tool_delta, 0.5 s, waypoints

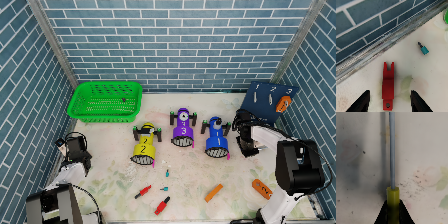R 379 857 442, 31 94 11, 21 4 -98, 15. L -421 821 389, -55 71 44, 61 -1 79, 56. Camera 886, 0 78 63, 100 0 0

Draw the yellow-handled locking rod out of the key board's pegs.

R497510512497501499485 L481493509501492501500
